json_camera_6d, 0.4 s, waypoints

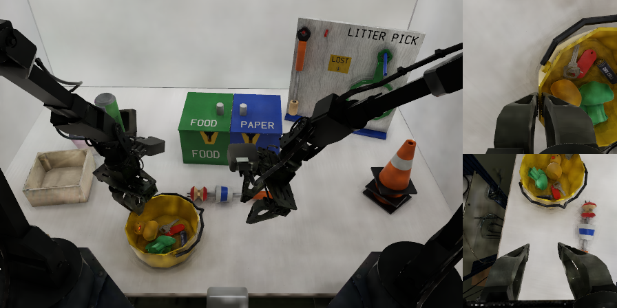R 34 111 722, -49 68 55, -15 -69 71, 47. L -208 124 786, 12 77 63, 82 28 -50, 3. Camera 697, 0 -72 -70
{"right": {"position": [0.034, 0.111, 0.722], "rotation": [-0.856, -0.269, -0.442, -0.153, -0.685, 0.712], "gripper": 0.047}, "left": {"position": [-0.208, 0.124, 0.786], "rotation": [0.562, -0.572, 0.597, 0.819, 0.283, -0.500], "gripper": 0.003}}

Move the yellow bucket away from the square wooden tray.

{"right": {"position": [0.035, 0.111, 0.722], "rotation": [-0.856, -0.268, -0.442, -0.153, -0.684, 0.713], "gripper": 0.048}, "left": {"position": [-0.202, 0.123, 0.790], "rotation": [0.574, -0.574, 0.583, 0.810, 0.293, -0.509], "gripper": 0.030}}
